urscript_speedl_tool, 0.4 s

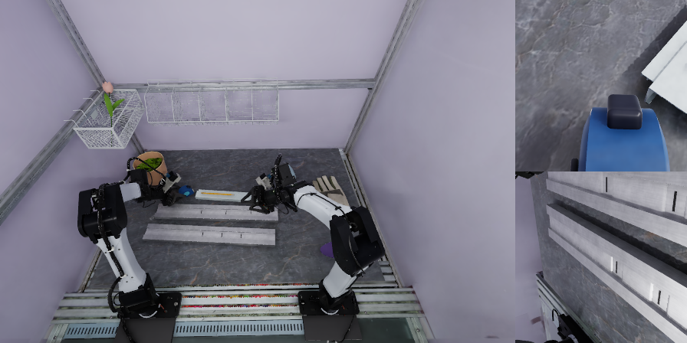R -37 721 430, -85 53 3, 53 85 -2, 56. L -356 842 567, 65 60 47, 58 1 -81, 60. Camera 877, 0 77 63, 100 0 0

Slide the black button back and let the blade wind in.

speedl(in_tool([0.000, 0.000, 0.000, 0.00, 0.00, 0.00]), a=5) # right
rq_move(102) # right
speedl(in_tool([0.055, 0.004, -0.089, 0.00, 0.00, -0.01]), a=5) # left
rq_move(88) # left
